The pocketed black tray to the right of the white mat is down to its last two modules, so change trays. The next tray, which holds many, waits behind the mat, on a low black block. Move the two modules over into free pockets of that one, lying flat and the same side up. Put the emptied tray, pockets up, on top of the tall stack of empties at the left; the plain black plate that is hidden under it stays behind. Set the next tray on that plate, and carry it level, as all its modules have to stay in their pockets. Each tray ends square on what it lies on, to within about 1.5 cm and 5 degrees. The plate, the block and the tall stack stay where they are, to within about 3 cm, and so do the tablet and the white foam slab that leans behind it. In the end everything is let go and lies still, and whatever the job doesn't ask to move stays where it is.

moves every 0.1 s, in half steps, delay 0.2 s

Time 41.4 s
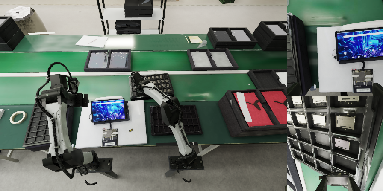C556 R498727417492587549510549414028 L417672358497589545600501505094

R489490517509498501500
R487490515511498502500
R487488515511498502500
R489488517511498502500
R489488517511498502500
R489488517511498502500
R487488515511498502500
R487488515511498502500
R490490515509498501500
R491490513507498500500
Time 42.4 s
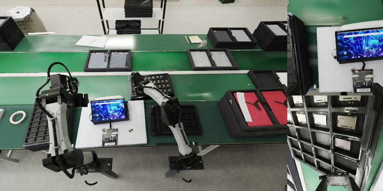C556 R498727417492587549510550414028 L417672358497589545600501505094

R491490513507498500500
R491490513507500500500
R491490513507500500500
R491490513509500501500
R491488513509500501500
R491486513509500501500
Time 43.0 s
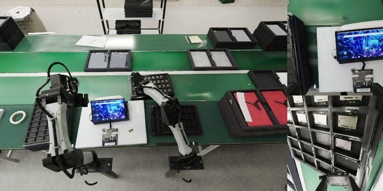C556 R498727417492587549511550414028 L417672358497589545600501505094

R491486513509500501500
R489494512507500500500
R489500512507500500500
R489506512506500499500
R488510514
R487512513506500499500
R487504513506500499500
R487498513507500500500
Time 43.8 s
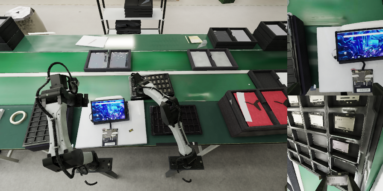C556 R498730417493588548511548413028 L417672358497589545600501505094

R485492514509500501500
R485488514509500501500
R485486514509500501500
R485486514509500501500
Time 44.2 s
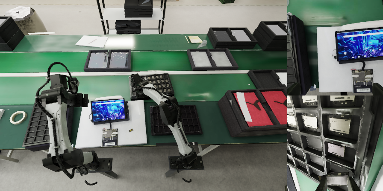C556 R498732417494588547512547413028 L417672358497589545600501505094

R485484514509500501500
R485482514511500502500
R485482514511500502500
R485482514511500502500
R485482514511500502500
R485482514511500502500
R488484514509500501500
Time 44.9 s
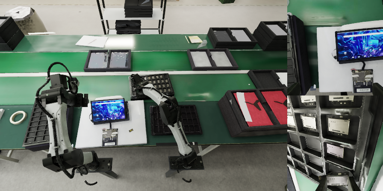C556 R498732417494588547512547412028 L417672358497589545600501505094

R489486512506500502500
R493488510
R497494508
R499498504
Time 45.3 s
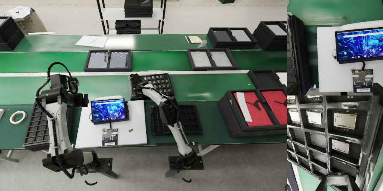C556 R496730418492587549511550414028 L417672358497589545600501505094

R499500504
R499500504
R499500504
R499498504
R499498504
R501498503
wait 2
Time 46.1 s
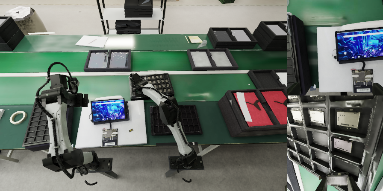C556 R496730419493586550511550414028 L417672358497589545600501505094

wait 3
R502502501
R502506501
R502518501499500497500
R504530498496500495500
R505540496493500496500
R504544493492500494500
R504538493493498496500
R503530495495498497500
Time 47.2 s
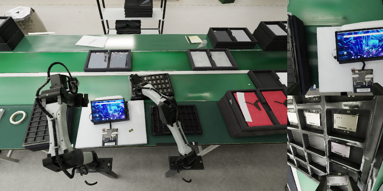C556 R496735419494587548512548413028 L417672358497589545600501505094

R506532492493498496500
R507534490492498494500
R506536487490498493500
R508542484490498493500
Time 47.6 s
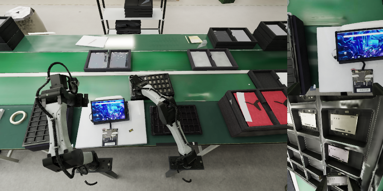C556 R496736420494587549512549414028 L417672358497589545600501505094

R510548482488498492500
R511548481488498492500
R511548481488498492500
R511548481488498492500
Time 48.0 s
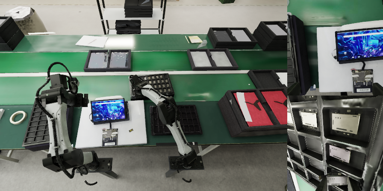C556 R496736420494587549512550414028 L417672358497589545600501505094

R511548481488498492500
R511548481488498492500
R510548482487498494500
R510546482487500494500
R510546482487500494500
R510546482487500494500
R508522484491500496514 L512506501500498500500
R506496487496500499505 L522512500501496503500
R506490487 L542520502
R506486485494498501500 L555522504503494502500
R503464488499498504500 L562518506507492500500
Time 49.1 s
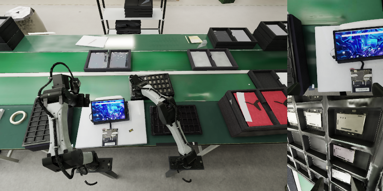C556 R496735420495586550512551415033 L422675358498590543600501503094

R501440491503498507500 L563518507508490498500
R501414491508498510500 L565520508507488497494
R501388491511498512500 L566522509507486497494
R530382484508490506500 L566526513506486499494
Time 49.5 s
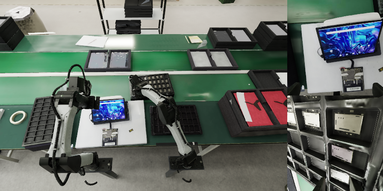C556 R496735420495586550512551415033 L435679357500591542600500500092

R556382478508482498500 L565528515504484498500
R553396478507482497500 L540518515506484499500
R561402481505480496504 L541526518503484499500
R562406480503476495500 L549538521499486502500
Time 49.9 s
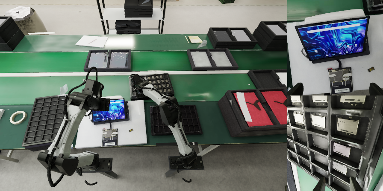C556 R501729417495586550519550416033 L448683357502591542600498500087

R548416475502478497500 L541536518499490502500
R554408471503476495500 L549536517499490502500
R559402467504472493500 L553532514503488499500
R571400463502470489505 L569534516503490499494
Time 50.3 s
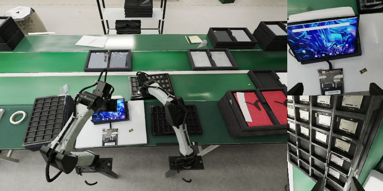C556 R509725416496587549529548417036 L455687358502592540600497502087

R579394466505468489505 L575540515500490500494
R580394467505468489500 L573538518501488498495
R578400464506466487500 L574534519504488498500
R576404462505464486500 L577526521506488495500
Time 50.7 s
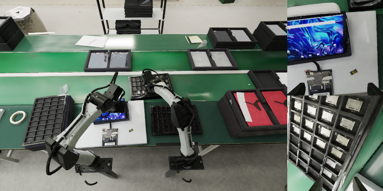C556 R520717412498588548544544421041 L468692358503592539600496501080

R576406460506464485500 L581518523509490494500
R576406460506464485506 L584514526509490494500
R575408457506464485506 L589506529511490491500
R575408457506464485505 L589508529511490491494
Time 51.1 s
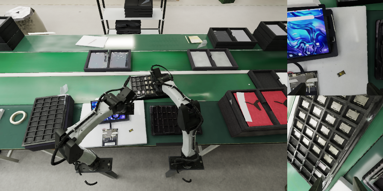C556 R532710409500588548559538429043 L481698358504593537600495501080

R575410457506462485500 L587514525508490491494
R574412456506462485500 L586520522506490495494
R572414455506462485500 L586522522506490495500
R572412455507462486505 L586522520506492495500
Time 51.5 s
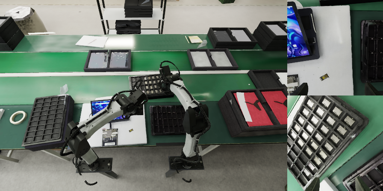C556 R544702407502588548573531439048 L495702359507592537600491502073

R570410454507462486505 L584522519506492495500
R569404455510464485500 L584522519506492495500
R565400457513464485500 L586522520506492495500
R542410466513470492500 L558516518505492496500
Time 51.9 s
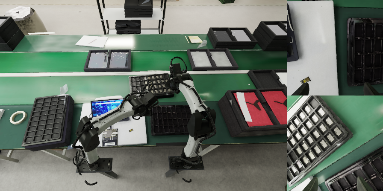C556 R557695403504588548584522451053 L509707360509593537599489503072

R541400468517470492500 L558518518505492496494
R545390470520470492500 L562520516505492496494
R535396473521476495500 L555516515506494499500
R543392469520474492506 L559526509503496499500
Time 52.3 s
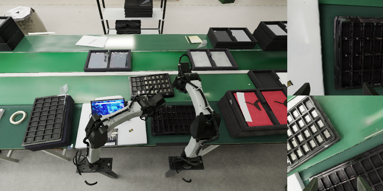C556 R565691401506588547591515462053 L519710361511592536599486504066

R546394464518470491506 L562530508
R557394459518468488505 L568538507501496503500
R566390456519468486500 L568552500496496507500
R552394456519468486500 L551564496494496513495
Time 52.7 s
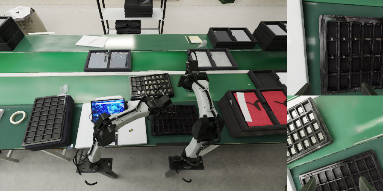C556 R573685400506587549595509471058 L528713362513592536599485504066

R534402460518470491500 L533568494492494516495
R516416465516474494500 L513560492492494516500
R507424468517480497500 L497556493493496517500
R500428471517484500500 L489548495493496517500
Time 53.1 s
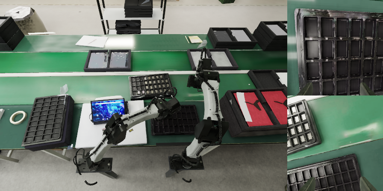C556 R584679397508586550598502481060 L539721362513593534599485504062

R499430473516486501500 L487546494494498515500
R500430476518490502500 L489544495494498515500
R499432477519492504500 L487538494495498514500
R494444481517494504500 L487538494495498514500
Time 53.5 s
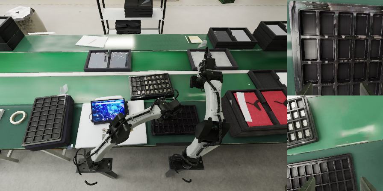C556 R587677395507586550599498488060 L539726362509594532599489505062

R493450486517496504500 L487534494495498514500
R491454489517498504500 L487534494495498514500
R492456490517500504500 L487532494495498514500
R492456490517500504500 L488524497496498509500
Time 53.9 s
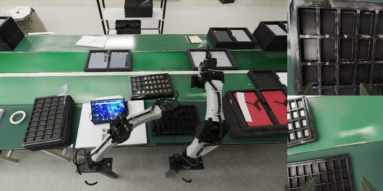C556 R587676395507586550599498489060 L539729361507595531599491505062

R493456488517500504500 L489518502496500507500
R495456489517500504500 L489514502497500505500
R495456489517500504500 L491516499497500505500
R495456489517500504500 L491516496497500508500
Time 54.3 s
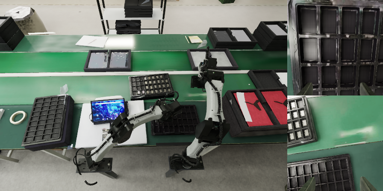C556 R587676395507586550599498489060 L539730361506595530600492505062

R493456488517500504500 L488516497497500508500
R493456488517500504500 L488516497497500508500
R492456490515500503500 L488516497497500508500
R492458490515500503500 L488516497497500508500
R494458491515500503500 L488516497497500508500
R494458491515500503500 L489516498497500508500
R494458491515500503500 L489516498497500508500
R494458491515500503500 L491514499498500506500
R497458491515500503500 L491514499498500506500
R497458491515500503500 L491514499498500506500
R494462491514500505500 L491516499498500506500
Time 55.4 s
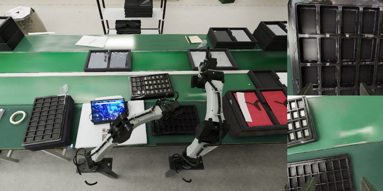C556 R587676395508586551599498489060 L539730361506595530600492505062

R493468496512500503500 L489516498498500506500
R492472497511500505500 L491514499498500506500
R492472497511500505500 L489514498498500506500
R492472497511500505500 L489514498498500506500
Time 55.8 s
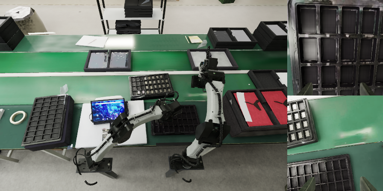C556 R587674394507585552599498489060 L539730361506595530600492505062

R492472497511500505500 L491514499498500506500
R492472497511500505500 L491514499498500506500
R494474498509500504500 L491514499498500506500
R497480498508500503500 L491514499498500506500
R499490502 L491514499498500506500
R501494503 L491514499498500506500
R501496503 L492514497498500506500
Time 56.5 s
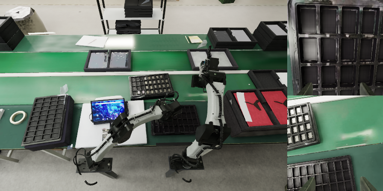C556 R586671394506583555599500489060 L539730361506595530600492505062

R502496501 L491510499
R502496501 L494506498
R502496501 L496502499
R502496501 L494500501
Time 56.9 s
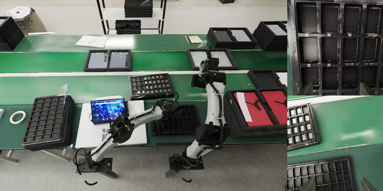C556 R586671394506583555599500489060 L539732361505595529600493505062

R502496501 L491506496
R502496501 L490512490499502504500
R502496501 L488528492497502508500
R502496501 L493532496497502508500
R502496501 L497538498497502508500
R502496501 L495546497496502509500
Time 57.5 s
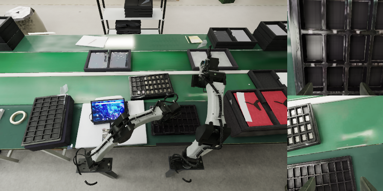C556 R586671394506583555599500489060 L537735360501596528600497505062

L496544495496502509500
L496538495497502508500
L496534495498502506500
L497530498498502506500
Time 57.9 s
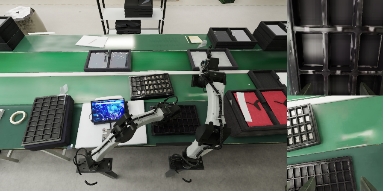C556 R586671394506583556599500489060 L535742359496597525600502505062

L495534497498500506500
L495538497497500508500
L493544496496502509500
L491550496496500509500
L492550494496500509500
L490554493495502511492
L490558493495502511492
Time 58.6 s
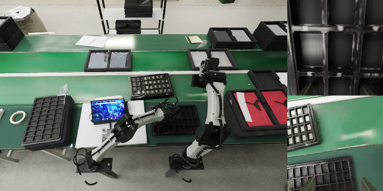C556 R586671394506583556599500489060 L535742359496597525600503505062

L487558491494500513482
L484558492494500513486
L477558491493500514477
L475560490492500516483
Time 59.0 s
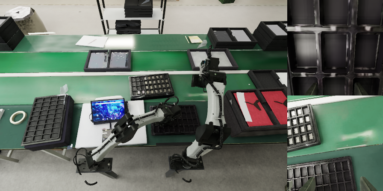C556 R586671394506583556599500489060 L537743359498597526600501505042

L478560490491500513486
L478560490491500513486
L478560490491500513486
L478560490491500513490
L478560490491500513490
L478560490491500513490
L478560490491500513490
L478560490491500513490
L480534491491500513519
L480508491492500512519
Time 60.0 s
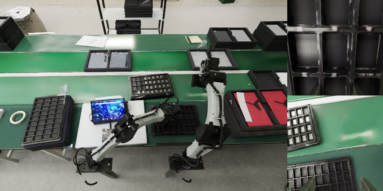C556 R586671394506583556599500489060 L537743359497597526600501505040

L481492492492500512515
L488476492494500508500
L488466492496500507500
L490458493
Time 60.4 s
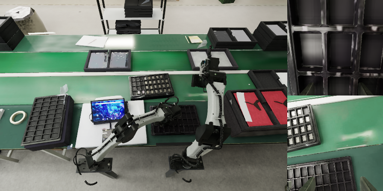C556 R586671394506583556599500489060 L535742359494597524600505505057

L492446494
L493436496
L467434495499492502500
L437442493499482504500
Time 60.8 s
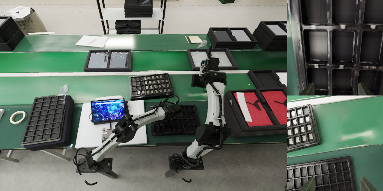C556 R586671394506583556599500489060 L535736359493597523600507505058

L415446493501474506500
L394412493508464503500
L387380496514460497500
L389376492517460497500
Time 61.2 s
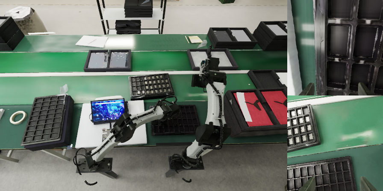C556 R586671394506583556599500489060 L525735356484597519598513512058

L396390492517464497500
L401412489513466499500
L400432487512468501500
L397438488510466500500
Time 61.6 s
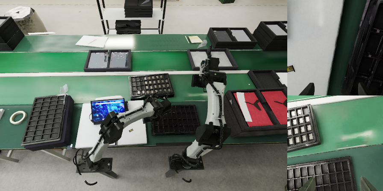C556 R586671394506583556599500489060 L511721355483596521595511529058

L397436488512468501500
L397438488513468499500
L395444487513468499500
L396452485513468499500
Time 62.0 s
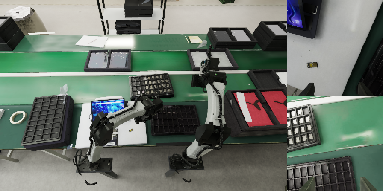C556 R586671394506583556599500489060 L497716353479596520590511542058

L394458488513468499500
L394464488514468497500
L400468490514470497500
L404470492517470497500
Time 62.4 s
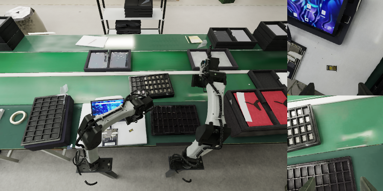C556 R586671394506583556599500489060 L482713351476595519583511555058

L407472495517472497500
L410474494517472497500
L409474496518472495500
L409476496518474495500
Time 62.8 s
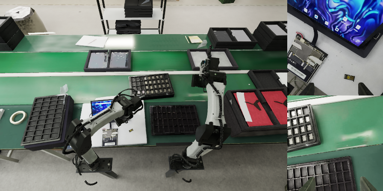C556 R586671394506583556599500489060 L467712348472595516574510566058

L409478496517474497500
L409478496518476498500
L409480496517478500500
L410482494516482501500
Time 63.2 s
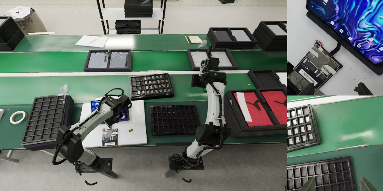C556 R586671394506583556599500489060 L453711347471595515563507577058

L409480496516482501500
L409482496516482501500
L410482497516480501500
L410484494515480503500
